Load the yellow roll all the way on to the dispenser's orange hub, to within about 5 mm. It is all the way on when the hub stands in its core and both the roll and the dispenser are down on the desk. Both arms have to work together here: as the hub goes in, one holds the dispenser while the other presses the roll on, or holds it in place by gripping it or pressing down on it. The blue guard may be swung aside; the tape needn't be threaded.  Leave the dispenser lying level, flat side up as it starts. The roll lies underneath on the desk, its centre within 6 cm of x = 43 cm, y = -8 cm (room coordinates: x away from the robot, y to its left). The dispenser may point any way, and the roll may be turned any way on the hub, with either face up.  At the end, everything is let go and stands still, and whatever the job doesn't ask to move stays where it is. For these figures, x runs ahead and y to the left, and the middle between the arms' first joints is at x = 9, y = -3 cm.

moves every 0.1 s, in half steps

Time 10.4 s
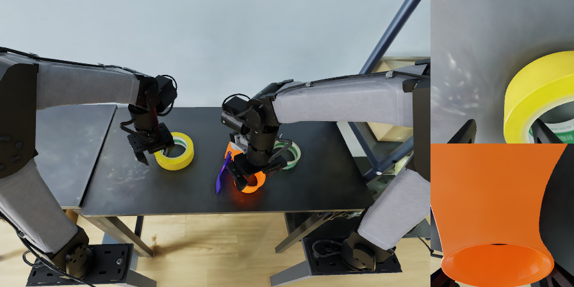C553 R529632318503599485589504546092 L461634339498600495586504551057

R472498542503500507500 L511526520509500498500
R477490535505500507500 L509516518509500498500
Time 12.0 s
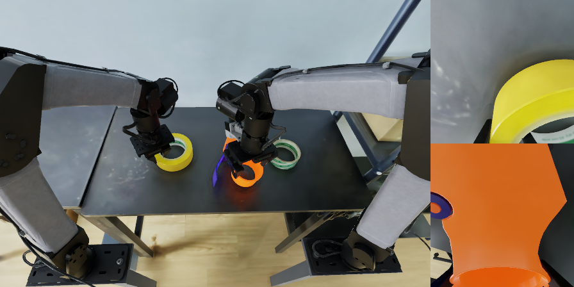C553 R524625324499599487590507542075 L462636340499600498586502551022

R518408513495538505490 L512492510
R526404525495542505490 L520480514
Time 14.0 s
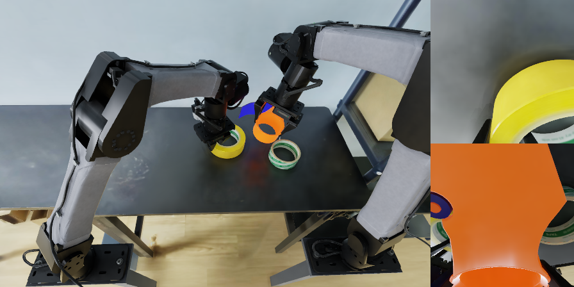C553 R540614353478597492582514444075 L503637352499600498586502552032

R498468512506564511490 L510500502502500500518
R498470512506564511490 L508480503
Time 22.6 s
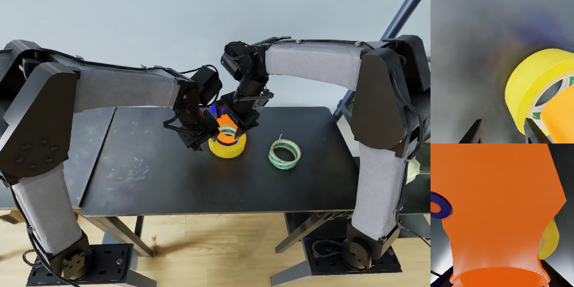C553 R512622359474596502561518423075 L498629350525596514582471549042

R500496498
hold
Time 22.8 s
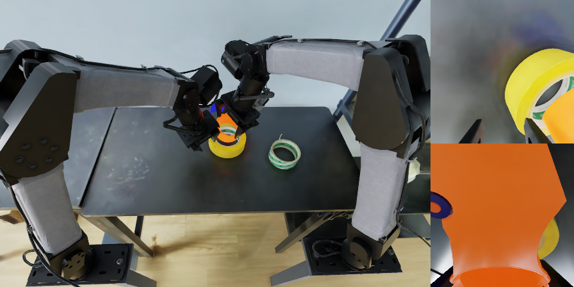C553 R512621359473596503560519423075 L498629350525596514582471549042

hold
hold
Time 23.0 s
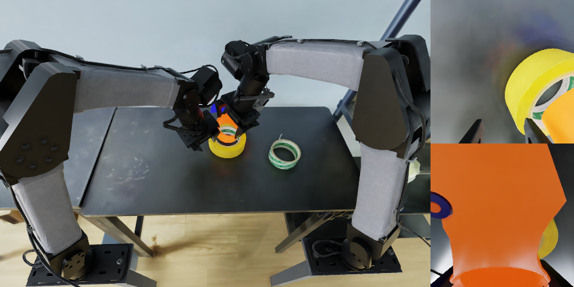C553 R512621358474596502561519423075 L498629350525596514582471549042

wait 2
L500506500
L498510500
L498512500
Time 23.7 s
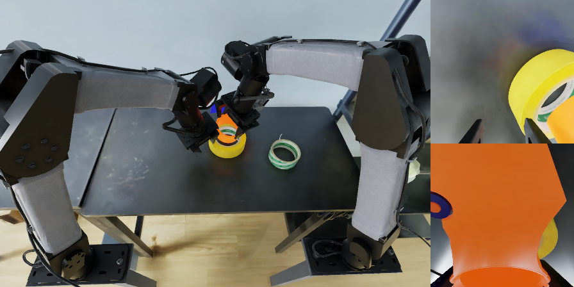C553 R512621358474596502561518423075 L498630349525596514582471549042

L504516503
L504518503
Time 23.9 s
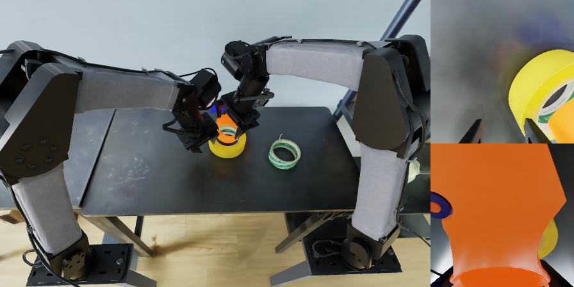C553 R512621358474596502561518423075 L498631349525596515582471549042

L502520502
R500504500 L498526500
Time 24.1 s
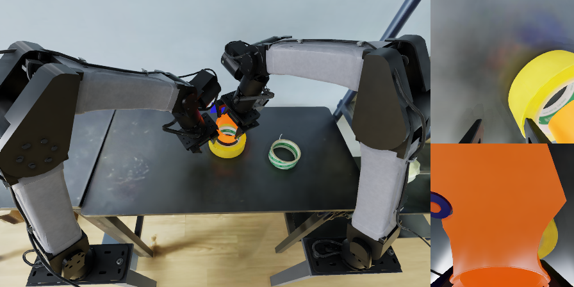C553 R512621358474596502561518423075 L498631349526595515582470549042

R498510500 L494534497
R500512498 L496530497
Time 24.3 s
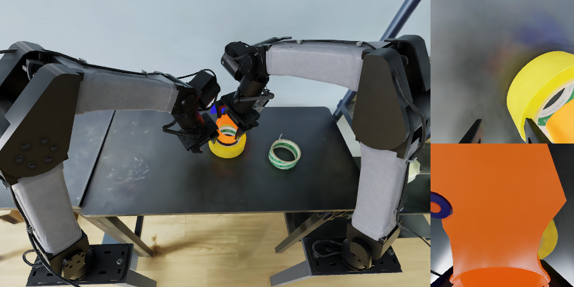C553 R512622358474596502561518423075 L498631350527595516581468549042

R501512496 L493530495
R502508490 L491530492497502508500
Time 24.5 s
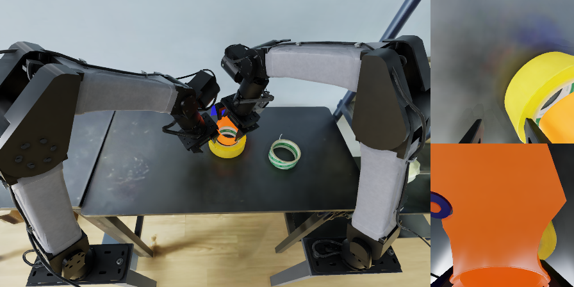C553 R512623357474597502561518423075 L499631350528594517581467549042

R504502487 L490530490495502507500
R507500485 L488530490495502507500
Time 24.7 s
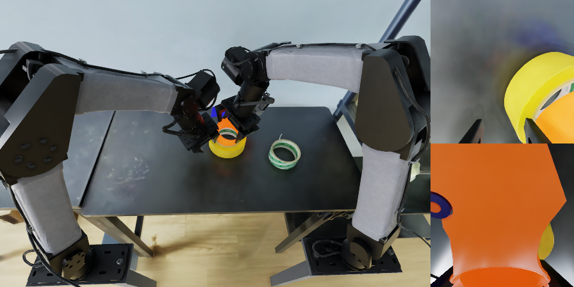C553 R512624356474596502561519423075 L499631350529594517581467549042

R507500485 L488530490495500507500
R504508487 L488530490494500509500
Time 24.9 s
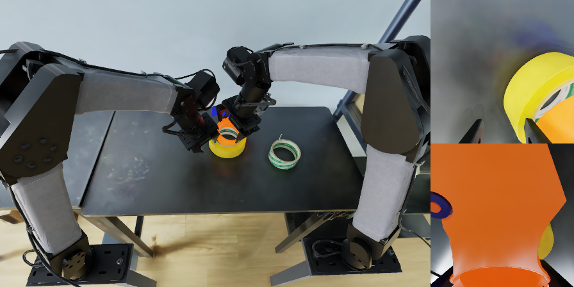C553 R513623356472596504560521423075 L499631351529594517581466549042

R505516485 L488528488494500509500
R507524485 L488528488494500509500
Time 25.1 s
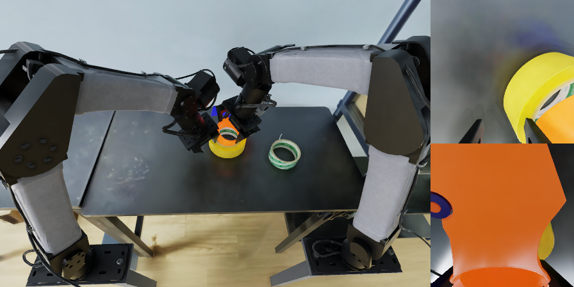C553 R512624356472596506560522423075 L499631351529594517581466549042

R507530485494500497490 L488528488494502509500
R507532485491500494490 L488528488494500509500
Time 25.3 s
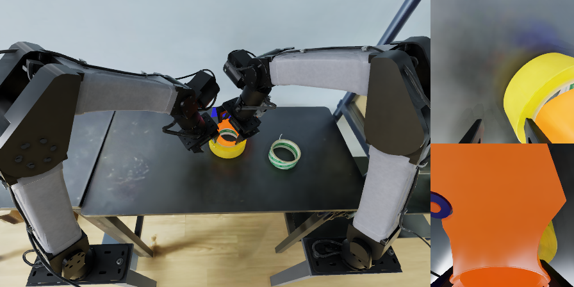C553 R512625356471596506560523423075 L499631351529594517581466549042

R507534485489498494490 L488528488494500509500
R504538487483498491490 L488528488494500509500
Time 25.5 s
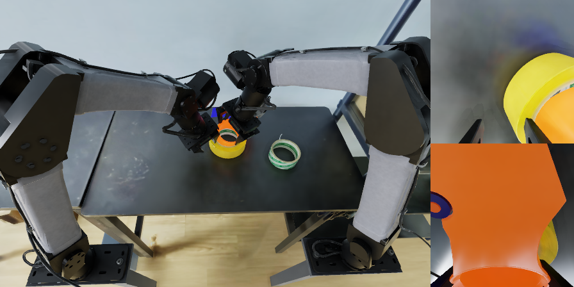C553 R512625356471596506560523423075 L499631351529594517581466549042

R504544491477498490490 L488528488494500509500
R501548494474500485490 L488528488494502509500
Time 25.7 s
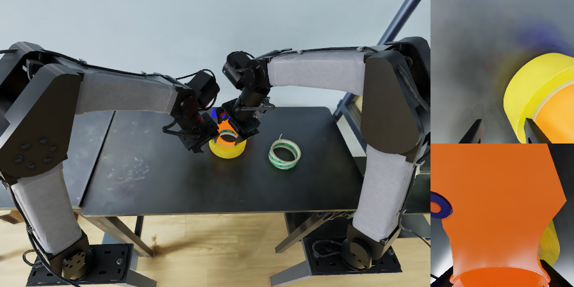C553 R512627357473596504560520423075 L499631351529594517581466548042

R501544496473500481490 L488528488494502509500
R501538496475500479490 L488528488494500509500
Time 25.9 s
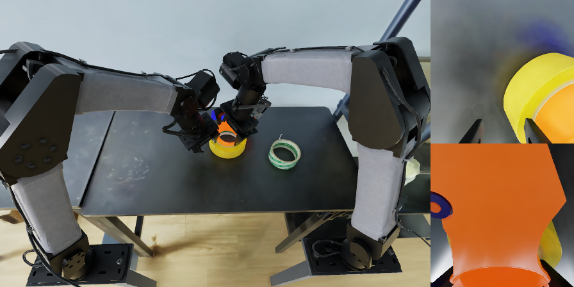C553 R512628357476597500561515422075 L499631351530594517581466548042

R500540498477500482490 L486528487494500509500
R500542500479500482490 L488528488494500509500
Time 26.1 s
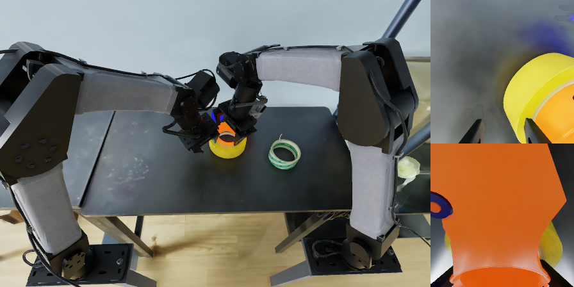C553 R512629357479598496561509421075 L499631351530594517581466548042

R500544502482500485490 L488528488494502509500
R500542500486500487490 L486528487494502509500
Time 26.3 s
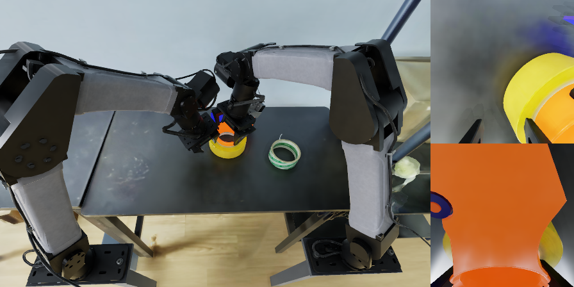C553 R512629357482598493561506421075 L499631351530594517581466548042

R500540500489500492490 L488528488494500509500
R500540500491500492490 L488528488494500509500
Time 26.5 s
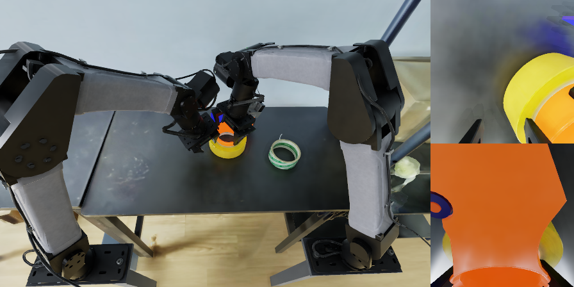C553 R512629357482598493561505421075 L499632351530594517581466548042

R500540502493500493490 L488528488494500509500
R500540502493500493490 L488528488494500509500
R500538502493500495490 L486528487494500509500
R500538502493500495490 L486528487494500509500
R500538502493500495490 L488528488494500509500
R500540502493500495490 L488528488494502509500
R500538502493500495490 L488528488494502509500
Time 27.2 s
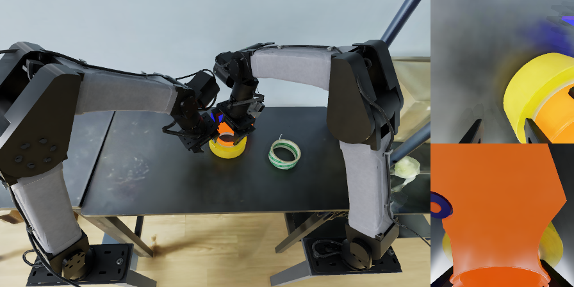C553 R512629357482598492561505421075 L499632351530594517581466548042

R500538500493500495490 L486528487494500509500
R500538500493500495490 L488528488494500509500
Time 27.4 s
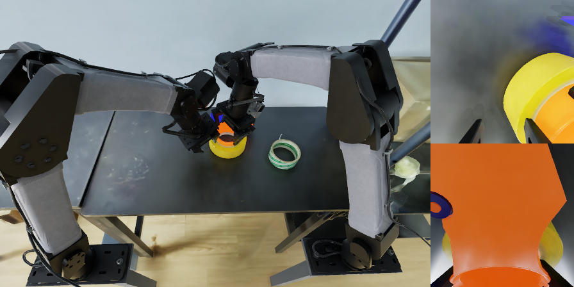C553 R512629357482598492561505421075 L499632351530594517581466548042

R500528500493500495518 L486528487494500509500
R500520500493500495518 L488528488494502509500
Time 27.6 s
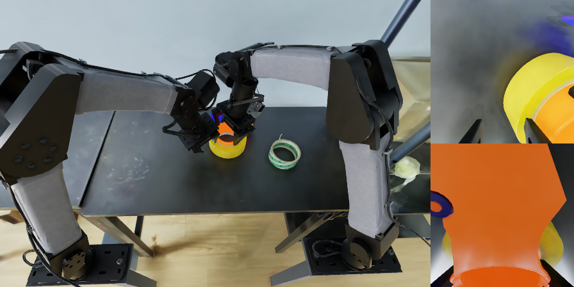C553 R511629358482598493561505421083 L499632351530594517581466548042

R500510500493500495516 L486528487494500509500
R503502492491500492500 L486528487494500509500
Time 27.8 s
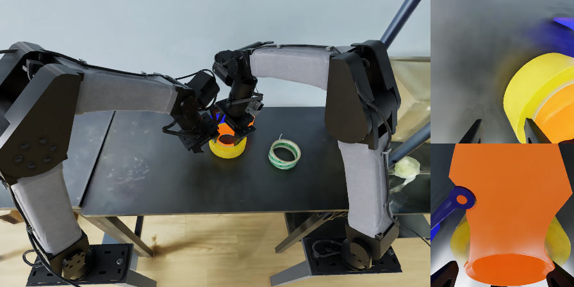C553 R511628359482598493561506421091 L499631351530594517581466548042

R508488491491500492500 L484514485494502509500
R510478490491500492500 L482500485494502509500
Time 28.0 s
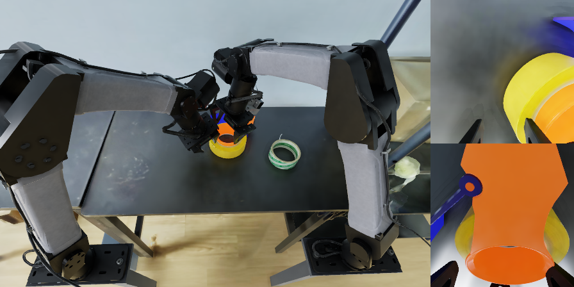C553 R510627359482598494561506421091 L499631351530594517581466548042

R517460487494494491500 L479478482494500509500
R526446482496486487500 L475454481494500509500
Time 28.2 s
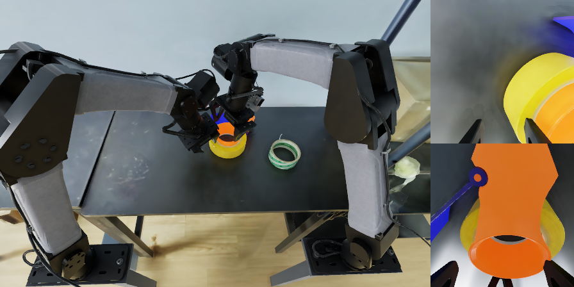C553 R511624359483598494562506421091 L499631350529594516581467549042

R545428476502474480500 L466424475494502509500
R565414467508462477500 L462396477499502506500
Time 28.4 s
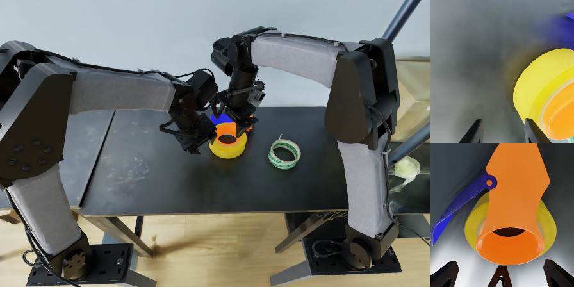C553 R512620359486599495565505425091 L496629348526596513582471550042

R585410459511454474500 L459376480
R597412459515450474500 L454374475
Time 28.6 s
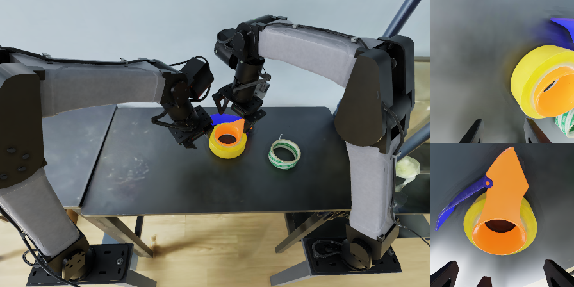C553 R517612358490599500573507432091 L494620347527595515581469549042

R586442461511456474500 L460406474
R571478466503466474500 L467438478
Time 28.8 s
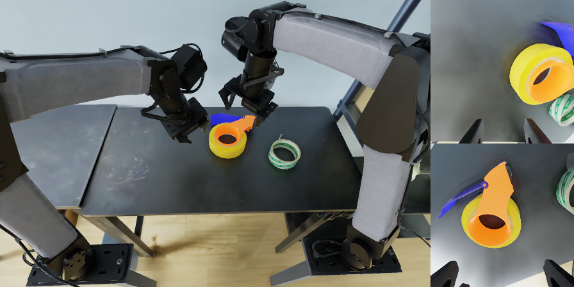C553 R521606355493600505579508439091 L491614346527595516581468549042

R553500475498474477500 L477460482
R546506480498478479500 L482464487
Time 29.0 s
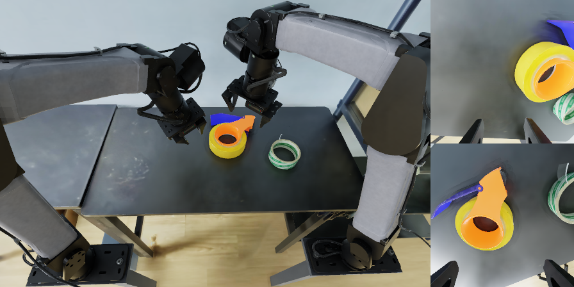C553 R524607355497600506582505444091 L489614344526596514582471550042

R542498479499478484500 L483456491
R540488481503480486500 L485452493
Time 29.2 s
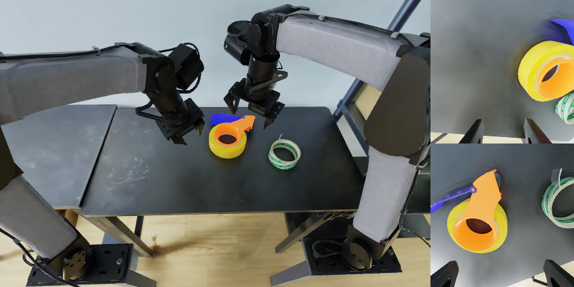C553 R526607354500600506585503447091 L488613344525596513582472550042

R531488483502484488500 L489454496
R525492488499488492500 L494458497
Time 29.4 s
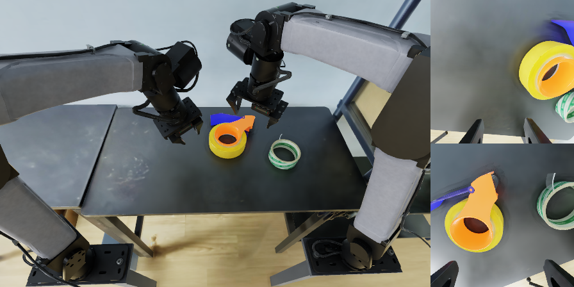C553 R527606353501600508586503449091 L487612343525596513582472550042

R518498491498490491500 L498462500
R516502489495492493500 L498464500
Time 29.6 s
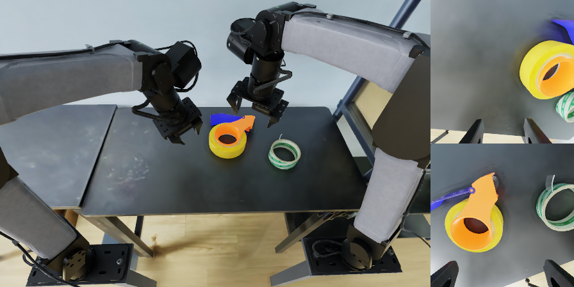C553 R528605353501600508587503450091 L487612343525596513582472550042

R516502489495494493500 L500464502
R516502489495494493500 L500464502
